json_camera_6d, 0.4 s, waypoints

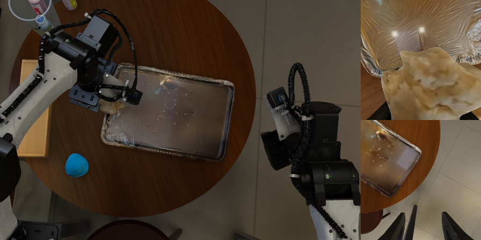R 196 24 924, -19 -28 94, 91 -40 7, 48. L -189 -67 1053, 4 22 97, -35 92 -19, 69. Camera 1091, 0 -19 -98
{"right": {"position": [0.196, 0.024, 0.924], "rotation": [-0.355, -0.875, -0.329, 0.914, -0.398, 0.072], "gripper": 0.048}, "left": {"position": [-0.189, -0.067, 1.053], "rotation": [0.936, 0.333, -0.111, -0.349, 0.917, -0.195], "gripper": 0.069}}

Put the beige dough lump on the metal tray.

{"right": {"position": [0.196, 0.024, 0.924], "rotation": [-0.355, -0.874, -0.331, 0.915, -0.398, 0.071], "gripper": 0.050}, "left": {"position": [-0.106, -0.045, 1.047], "rotation": [0.950, 0.294, -0.104, -0.309, 0.932, -0.187], "gripper": 0.063}}
